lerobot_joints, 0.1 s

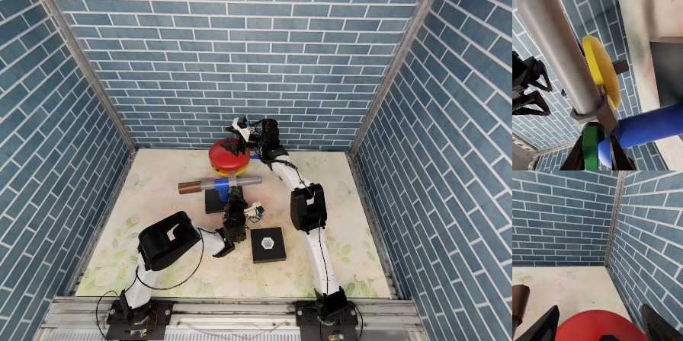R joints 20 144 130 13 -58 -9, 561 48 271, 21 98 -1, 97 -21 14, 77. L joints -54 123 55 67 -63 109, 392 19 129, 99 15 -1, -7 34 -94, 22. Camera -108 -59 899, 63 -1 -78, 0 -100 2
{"right_j1.pos": 20.1, "right_j2.pos": 143.7, "right_j3.pos": 129.7, "right_j4.pos": 13.5, "right_j5.pos": -58.2, "right_j6.pos": -8.8, "right_grip.pos": 84, "left_j1.pos": -53.9, "left_j2.pos": 122.9, "left_j3.pos": 55.1, "left_j4.pos": 66.7, "left_j5.pos": -63.0, "left_j6.pos": 109.0, "left_grip.pos": 24}

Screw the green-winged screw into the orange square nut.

{"right_j1.pos": 19.8, "right_j2.pos": 146.3, "right_j3.pos": 128.7, "right_j4.pos": 9.9, "right_j5.pos": -55.9, "right_j6.pos": -8.4, "right_grip.pos": 83, "left_j1.pos": -53.9, "left_j2.pos": 123.0, "left_j3.pos": 55.0, "left_j4.pos": 68.0, "left_j5.pos": -63.0, "left_j6.pos": 109.0, "left_grip.pos": 25}
